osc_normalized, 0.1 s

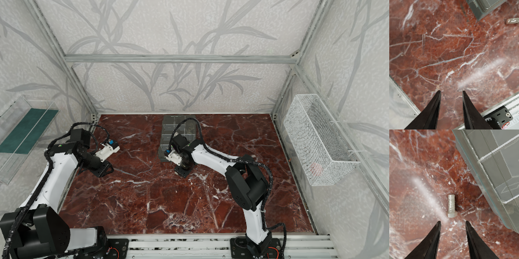R 310 -6 58, 13 22 -97, 84 -54 -1, 41. L 278 309 149, 28 -19 -94, -57 -82 0, 35. Camera -118 -62 888, 64 0 -77, 0 -100 0

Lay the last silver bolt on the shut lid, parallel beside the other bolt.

[0.000, 0.000, 0.000, 0.000, 0.000, 0.000, 0.11, -0.005, 0.002, -0.006, -0.001, 0.003, 0.003, 0.27]
